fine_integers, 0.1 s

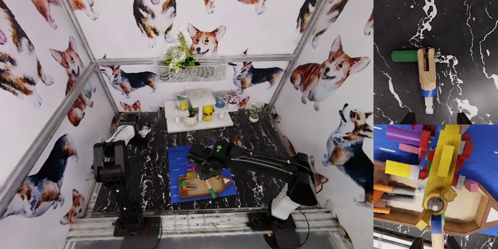R 177 -15 162, 23 6 -97, 30 -95 1, 21. L 401 327 76, 26 -5 -97, -41 -91 -6, 39. Camera -145 74 863, 66 -1 -75, -3 -100 -2
17690,-1541,16165,-30553,-4758,-3741,2074,40076,32715,7552,-30371,6642,-4132,3908

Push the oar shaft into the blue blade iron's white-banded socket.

17706,-1554,16168,-30558,-4758,-3756,2086,41058,33227,6166,-30783,6375,-4110,3902
